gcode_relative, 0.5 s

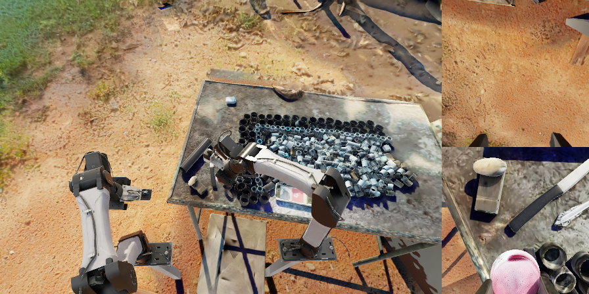R 252 5 131, 18 33 -93, 84 -54 -3, 37. L 159 349 172, 23 -3 -97, -97 5 -23, 51. Camera -159 25 955, 55 -2 -83, -3 -100 0

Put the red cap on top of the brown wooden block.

T1 G91 G1 X-4.8 Y34.6 Z-18.3 A3.5 B-1.4 C-0.1 S33.7
T2 G91 G1 X0.0 Y0.0 Z0.0 A0.0 B0.0 C0.0 S52.1
